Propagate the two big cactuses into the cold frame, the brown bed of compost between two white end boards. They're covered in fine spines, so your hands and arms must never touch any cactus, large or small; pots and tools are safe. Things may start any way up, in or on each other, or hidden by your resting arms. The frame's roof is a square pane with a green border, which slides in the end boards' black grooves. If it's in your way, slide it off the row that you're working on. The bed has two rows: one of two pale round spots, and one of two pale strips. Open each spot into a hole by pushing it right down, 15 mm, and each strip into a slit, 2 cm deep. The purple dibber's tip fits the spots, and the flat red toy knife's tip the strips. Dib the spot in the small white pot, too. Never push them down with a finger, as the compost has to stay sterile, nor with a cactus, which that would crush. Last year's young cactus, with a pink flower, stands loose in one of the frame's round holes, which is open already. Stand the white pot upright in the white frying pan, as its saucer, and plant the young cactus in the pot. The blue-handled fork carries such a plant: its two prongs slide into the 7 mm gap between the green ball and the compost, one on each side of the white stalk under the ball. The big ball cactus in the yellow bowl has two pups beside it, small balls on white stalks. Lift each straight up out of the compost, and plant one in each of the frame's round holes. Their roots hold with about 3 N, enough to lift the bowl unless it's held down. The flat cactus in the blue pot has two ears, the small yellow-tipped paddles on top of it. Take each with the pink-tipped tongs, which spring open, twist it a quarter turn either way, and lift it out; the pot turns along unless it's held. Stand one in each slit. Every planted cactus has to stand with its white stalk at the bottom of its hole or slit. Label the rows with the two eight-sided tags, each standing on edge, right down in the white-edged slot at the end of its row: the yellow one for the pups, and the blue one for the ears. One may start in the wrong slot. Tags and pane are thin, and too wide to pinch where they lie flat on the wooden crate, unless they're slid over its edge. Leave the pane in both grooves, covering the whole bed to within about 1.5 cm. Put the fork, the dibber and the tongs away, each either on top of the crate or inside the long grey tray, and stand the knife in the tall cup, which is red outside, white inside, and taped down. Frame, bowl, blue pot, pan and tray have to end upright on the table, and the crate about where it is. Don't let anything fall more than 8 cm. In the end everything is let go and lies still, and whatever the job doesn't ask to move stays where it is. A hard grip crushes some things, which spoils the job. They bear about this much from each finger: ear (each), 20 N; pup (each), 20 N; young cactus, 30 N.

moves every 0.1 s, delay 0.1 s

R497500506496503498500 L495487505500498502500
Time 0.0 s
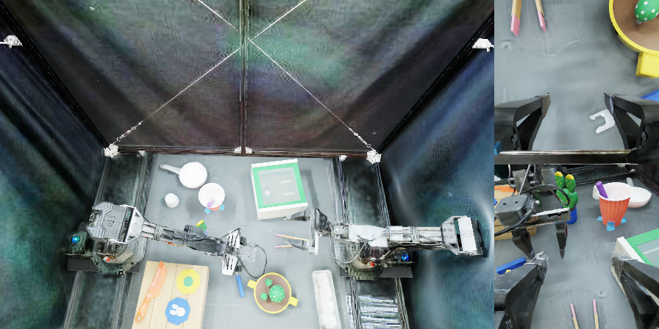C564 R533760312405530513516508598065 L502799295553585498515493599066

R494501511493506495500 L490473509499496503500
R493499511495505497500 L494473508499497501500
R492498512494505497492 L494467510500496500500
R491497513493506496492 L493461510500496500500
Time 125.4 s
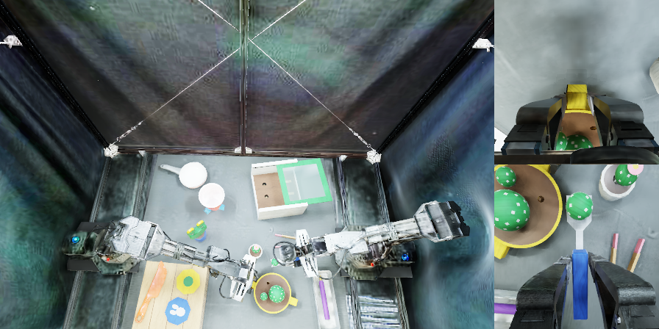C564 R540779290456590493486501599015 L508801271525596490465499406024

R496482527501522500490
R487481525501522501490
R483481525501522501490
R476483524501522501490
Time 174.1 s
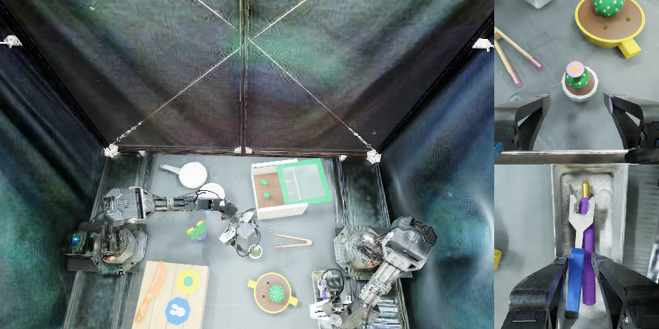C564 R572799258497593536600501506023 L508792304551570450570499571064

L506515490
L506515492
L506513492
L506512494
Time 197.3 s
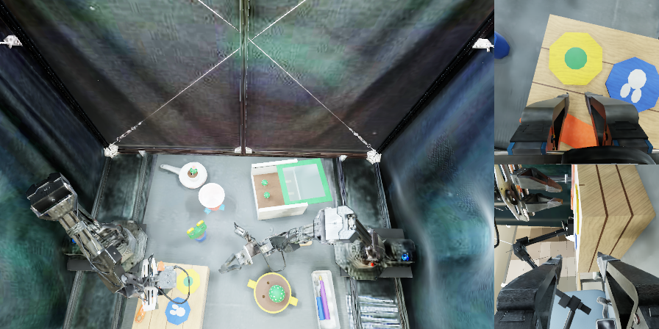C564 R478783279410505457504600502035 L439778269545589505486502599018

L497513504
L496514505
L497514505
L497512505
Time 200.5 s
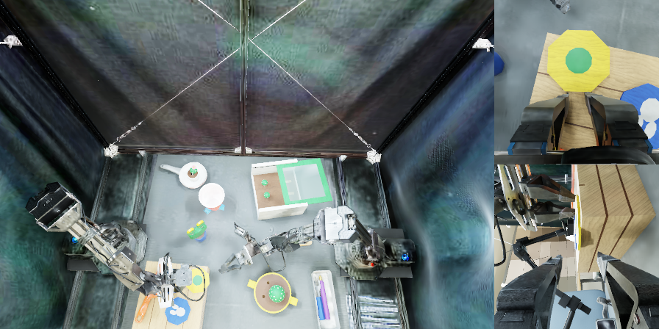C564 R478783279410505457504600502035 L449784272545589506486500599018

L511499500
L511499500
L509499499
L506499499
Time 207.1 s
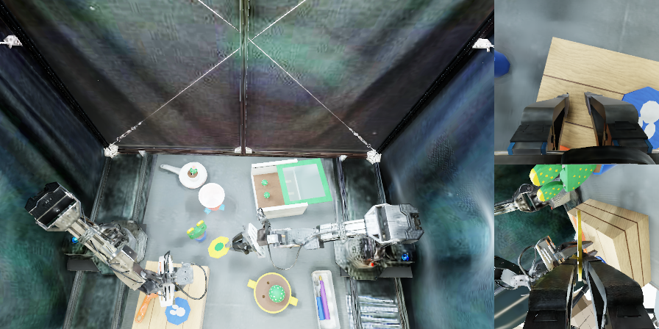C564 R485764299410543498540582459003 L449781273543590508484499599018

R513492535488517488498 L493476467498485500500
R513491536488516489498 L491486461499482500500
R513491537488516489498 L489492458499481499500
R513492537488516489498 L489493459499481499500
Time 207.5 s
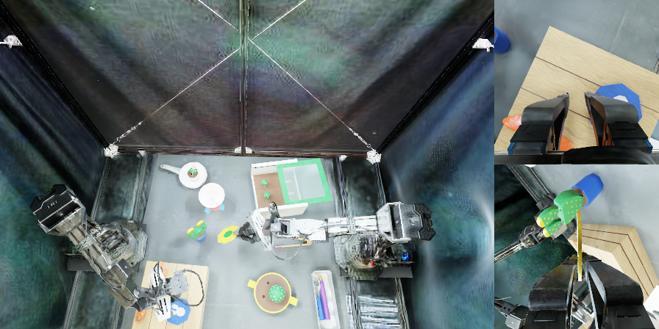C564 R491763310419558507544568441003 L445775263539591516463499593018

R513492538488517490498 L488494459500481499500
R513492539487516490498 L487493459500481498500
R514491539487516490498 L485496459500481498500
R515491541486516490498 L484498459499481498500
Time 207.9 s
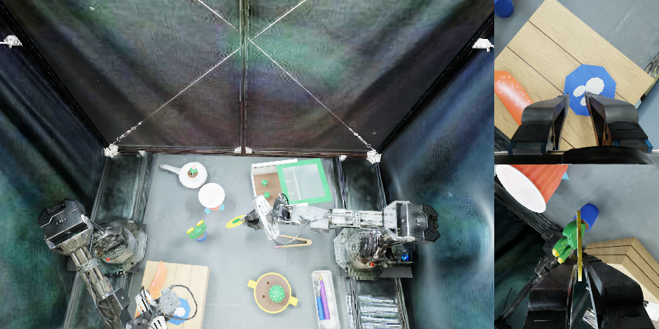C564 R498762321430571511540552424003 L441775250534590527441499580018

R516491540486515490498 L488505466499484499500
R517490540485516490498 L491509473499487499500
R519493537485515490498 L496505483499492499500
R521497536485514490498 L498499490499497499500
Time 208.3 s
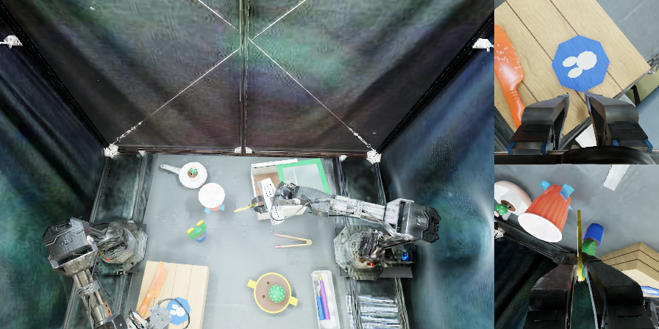C564 R505759334442581509532533411003 L436779241529590534426498567018

R524504533484514489498 L500495493
R525509530483514488498 L500494494
R526518521484512488498 L501493495
R527525515485510488498 L501494495
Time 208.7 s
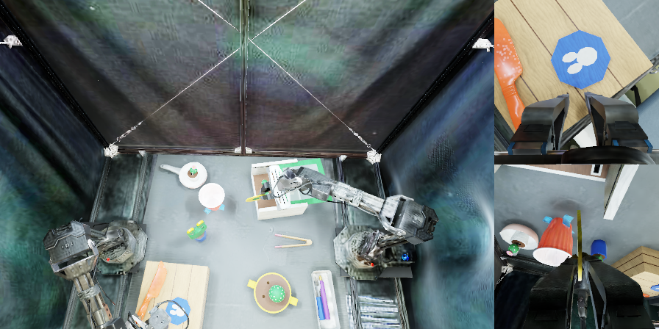C564 R515761343455589501522512403003 L436779240528589535425498566018

R520521510489508491498 L501495496
R516523504491505492498 L500496497
R514525499493504493498 L501497498
R513526497494503493498 L500498500
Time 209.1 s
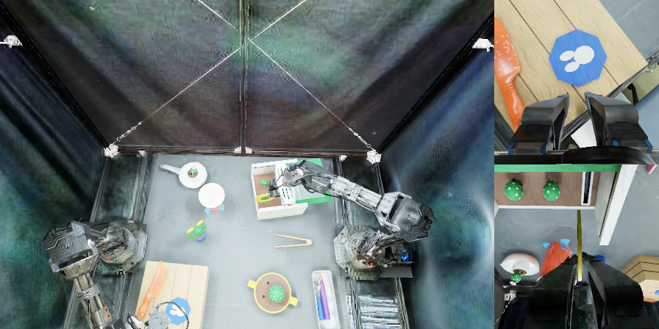C564 R522767345464593493517500401003 L436778239529590534425499566018

R511522499495503494498 L500497500
R508519500496502495498 L500498500
R506515501496502496498
R505514501497502497498
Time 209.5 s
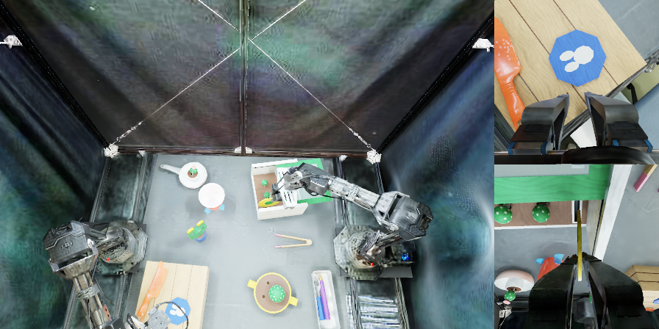C564 R525773343469594490516495401003 L436778239529590534425499566018

R503514503498502498498
R503515503498502498498
R502515503498503498498
R502514504498503498498
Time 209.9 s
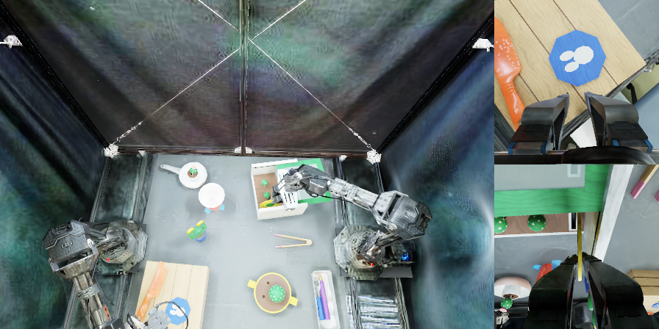C564 R526776342470595488516493402003 L436778239529590533425499566018

R501512504498502498498
R501509503498502498498
R501507504
R500506504
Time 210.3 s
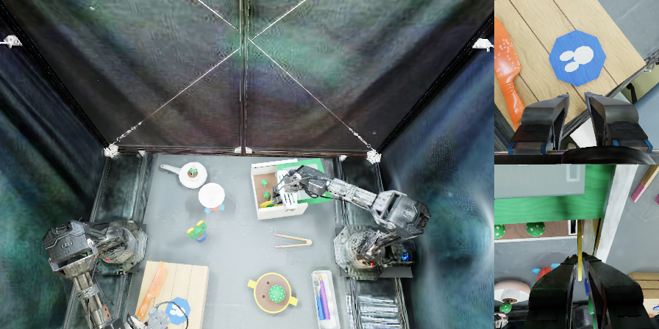C564 R527777342471595488516492402003 L436778239529590533425500566018

R500506504
R500506504
R500503503
R500501502
R500500502
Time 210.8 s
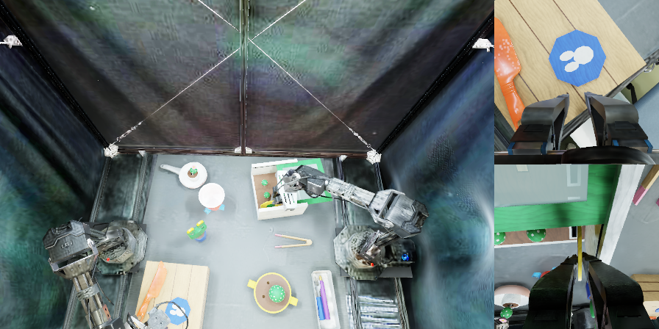C564 R527779342472595487515491402003 L436778239529590533425500566018

hold
R499499502
R499499501
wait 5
R499501501
R498504501
R498503501
hold
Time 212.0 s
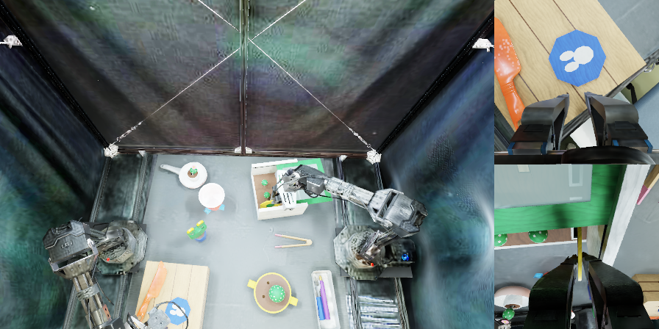C564 R527780343472595487514491401003 L436778239529590533425500566018

hold
hold
R500503500
R499505501
R499508500
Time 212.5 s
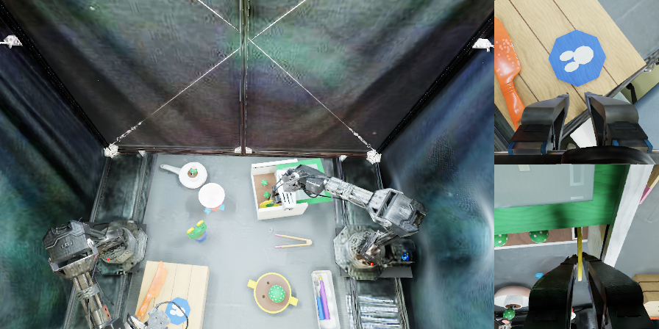C564 R526780343472595487514491401003 L436778239529590533425500566018

R501509499
R502510499
R503511498
R503511498
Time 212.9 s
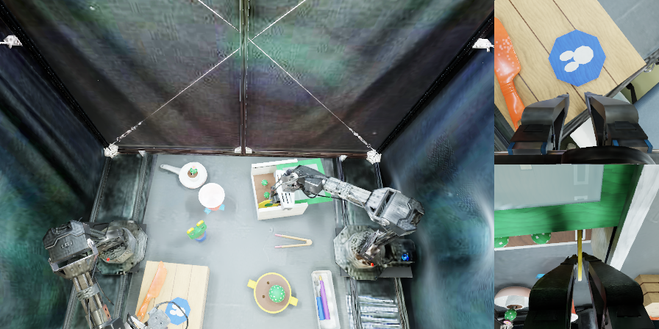C564 R525782344471595488513492401003 L436778238529590533425500566018

R503513498
R504515497
R504517496
R505516496
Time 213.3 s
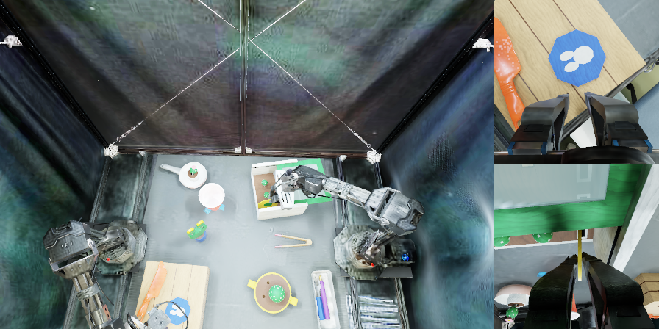C564 R525782345469594489513492401003 L436778238529590533425500566018

R505515495499499497498
R506516494499499497498
R505515494499499497498
R506515494499498497498
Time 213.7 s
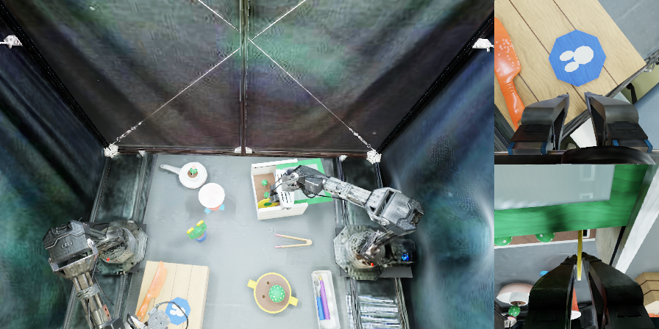C564 R524782345468594489512493401003 L436778239529590533425500566018

R506515493498498496498
R506516494499498496498
R506516493498498496498
R506515494499498496498
R506516493499498496498
R505512494499498497498
R505508495499499497498
R504505495499499497498
R504502495499499497498
R504499496
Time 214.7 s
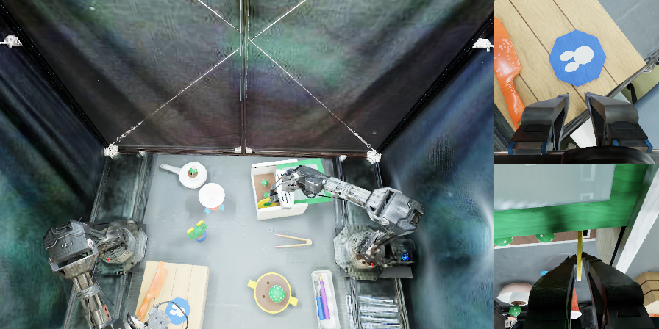C564 R525782345468594489512493401003 L436778239529590533425500566018

R502496497500499499498
R502497497
R502497496
R502497494500498502498
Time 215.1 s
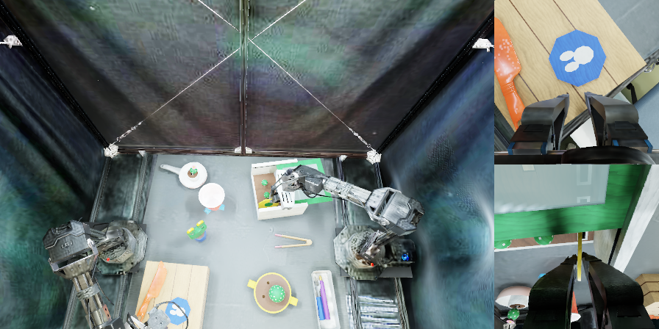C564 R525782345470595488512492401003 L436778239529590533425499566018

R503498494
R505500494
R505500494500499501498
R504500495
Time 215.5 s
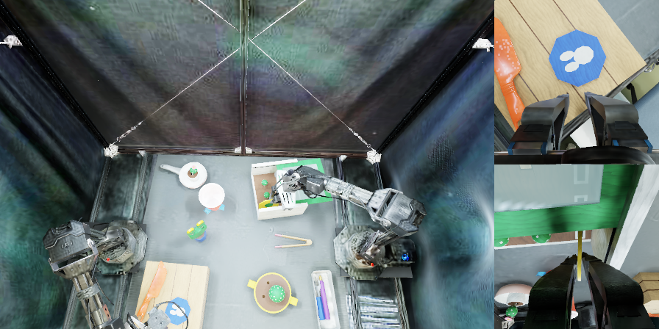C564 R526781344468594488513492401003 L436778239529590533425500566018

R503500496
R503500496
R503499497
R503500496
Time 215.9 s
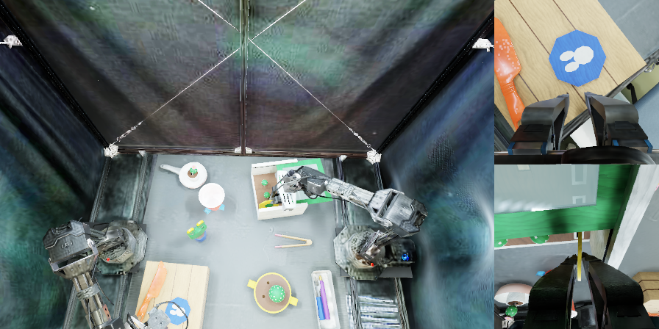C564 R526781344468594488513492401003 L436778239529590533425500566018

R502500498
R501501498
hold
hold
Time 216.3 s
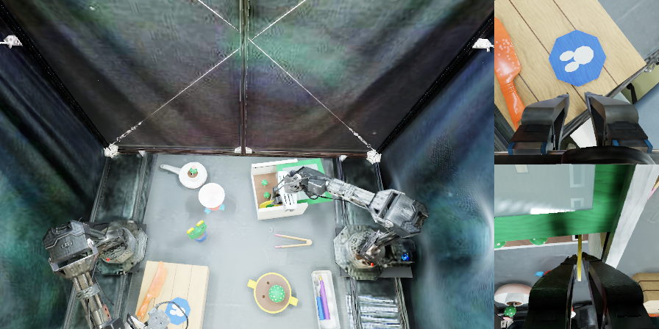C564 R527781343468594488514492401003 L436778239529590533425500566018

R500502500
R500504500
R500506500
R500508500
R500510500
R500511500
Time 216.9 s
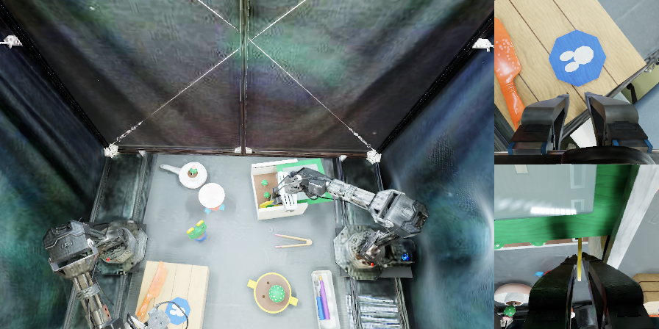C564 R527782343467594489514493401003 L436778239529590533425500566018

R501513500
R501515500
R502516500
R502519499
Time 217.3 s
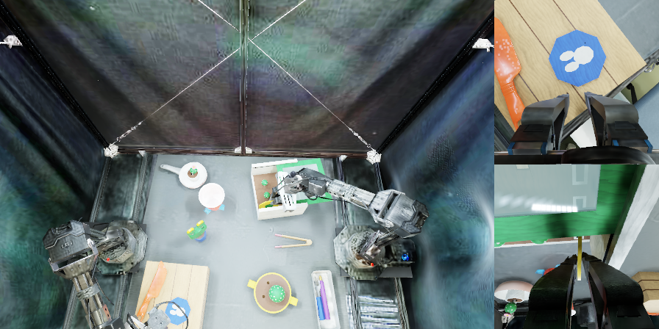C564 R526782343465593489514494401003 L436778239529590533425500566018

R503518499
R503515498
R501507499
R501507499
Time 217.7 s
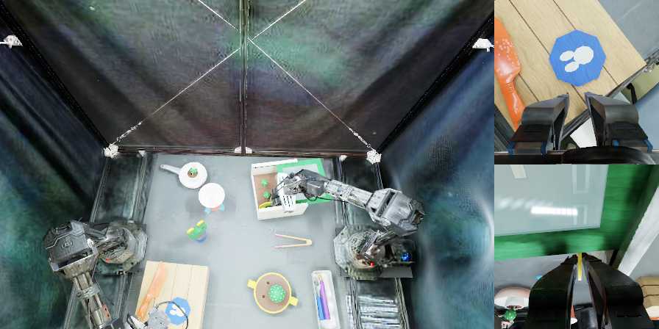C564 R526786343466594489513493401003 L436778239529590533425500566018

R501506499
R501505499
R501504499
R501504499
R501503499500500500514
R501503500
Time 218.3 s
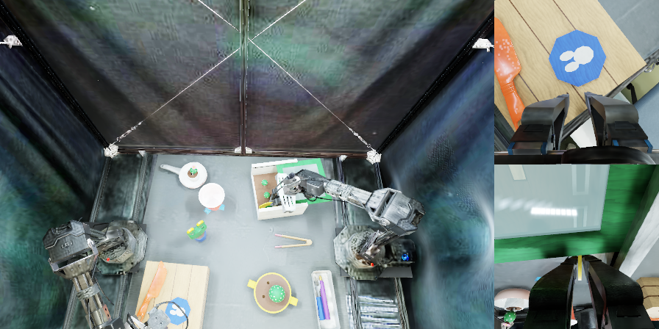C564 R526786343467594489513493401004 L436778239529590533425500566018

R501503499
R501503497499499499495
R500502497
R500503497
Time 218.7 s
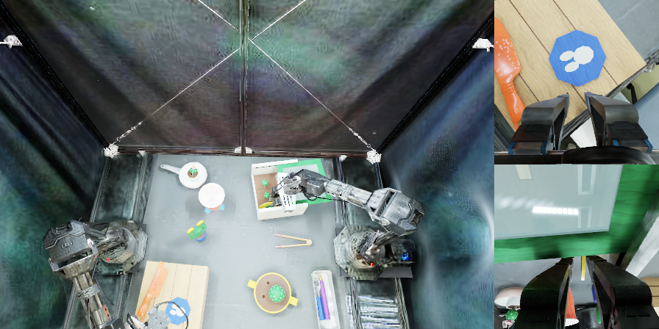C564 R526786344466593489514493401009 L436778239529590533425500566018

hold
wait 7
R503493501
R506485502
R509478504
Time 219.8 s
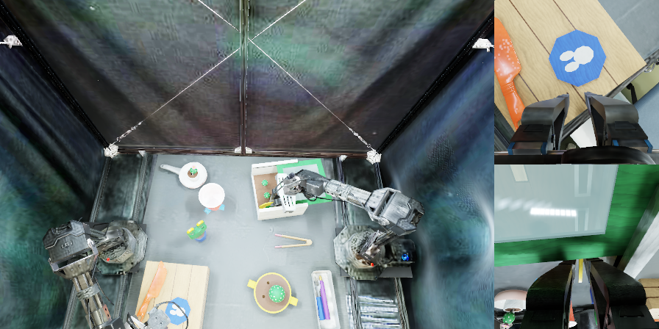C564 R527787343468594488514492401005 L436778239529590533425499566018

R507471506
R513462513502501502500
R520455521502502503500
R529462525503502503500
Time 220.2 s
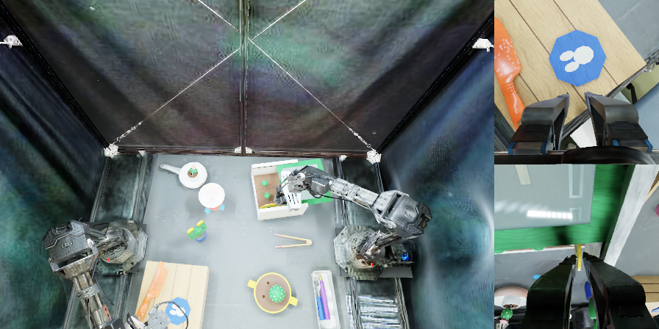C564 R532779344469594486516491402005 L436778239529590533425499566018

R534472525503502503500
R535478523503501502500
R538486520503502501500
R539492519
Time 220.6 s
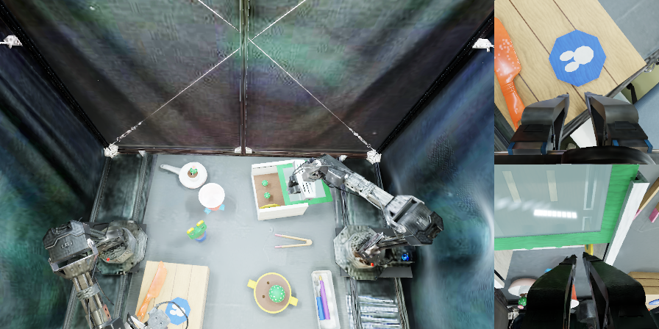C564 R543771351468594489516494402005 L436778239529590533425499566018

R539494519502502500500
R527496514
R527497513502501500500
R531497513
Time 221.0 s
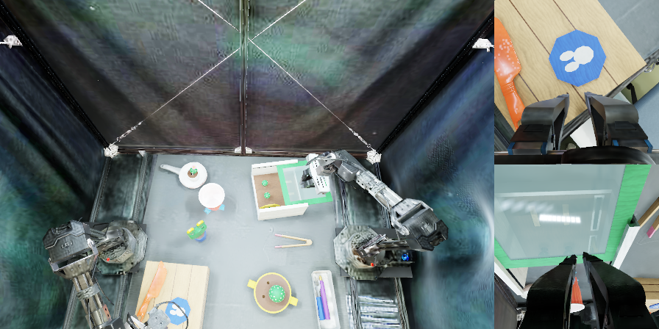C564 R555770356468594490516495401005 L436778239529590533425499566018

R539497518502502500500
R528496514502503500500
R528497512502502500500
R531497512503501500500
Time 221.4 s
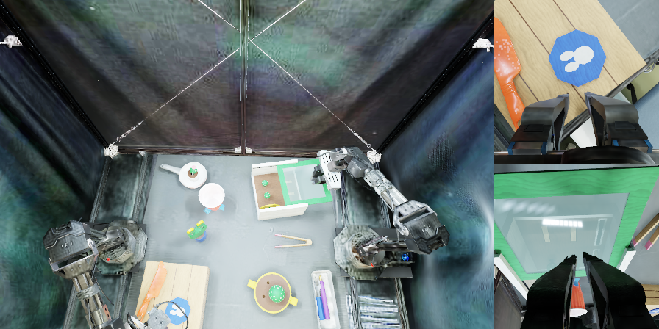C564 R565770360469595491516496401005 L436778239529590533425500566018

R540496516503502500500
R529497512502503500500
R529499511502503500500
R532501511
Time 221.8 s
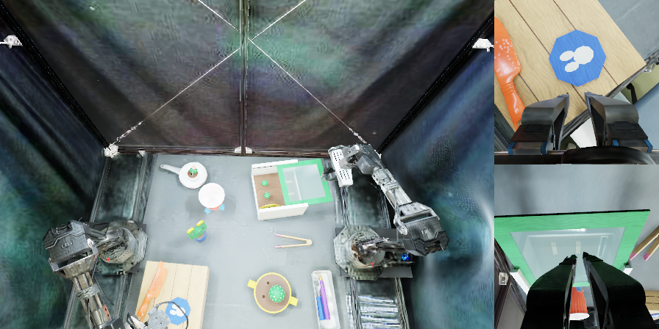C564 R576770364470595493515498401005 L436778239529590533425500566018

R539502514502502499500
R528501510502502499500
R515510507
R507518505
